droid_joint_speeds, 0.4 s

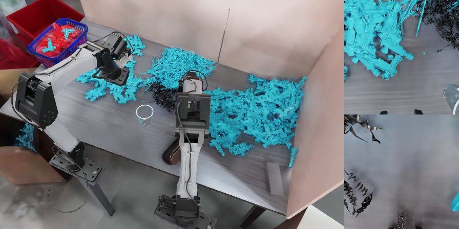R joints 21 123 88 -56 1 11, 367 -85 13, -1 -1 -100, 18 -98 1, 19. L joints -7 85 74 -57 -2 -7, 336 202 170, 36 1 -93, 1 -100 0, 25. Camera -234 -290 1001, 51 24 -83, 42 -91 0

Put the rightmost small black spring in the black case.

[0.01, 0.01, 0.01, -0.02, 0.02, 0.01, 0.88, 0.00, 0.00, 0.00, 0.00, 0.00, 0.00, 0.74]
